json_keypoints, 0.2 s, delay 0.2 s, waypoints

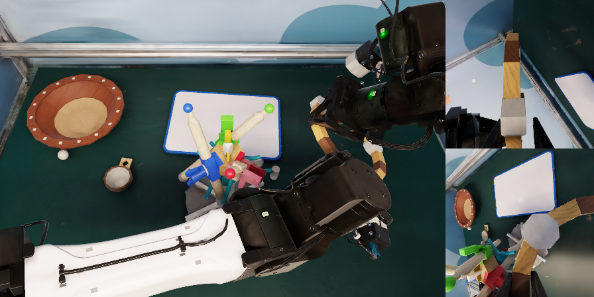R 341 -159 273, 42 43 -80, -14 -84 -53, 18. L 267 -181 256, 77 -50 -40, -9 54 -84, 34. Camera 4 10 703, 54 -1 -84, -1 -100 1
{"right": {"points": [291.1, -211.2, 368.9, 343.9, -143.7, 282.9, 338.7, -175.2, 263.2]}, "left": {"points": [175.6, -120.3, 303.4, 265.2, -166.6, 233.0, 269.8, -195.2, 278.0]}}

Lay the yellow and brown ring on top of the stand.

{"right": {"points": [291.0, -211.6, 368.1, 342.6, -151.2, 277.7, 339.9, -168.0, 267.1]}, "left": {"points": [176.8, -121.0, 305.6, 266.7, -167.7, 235.9, 270.8, -196.5, 281.1]}}
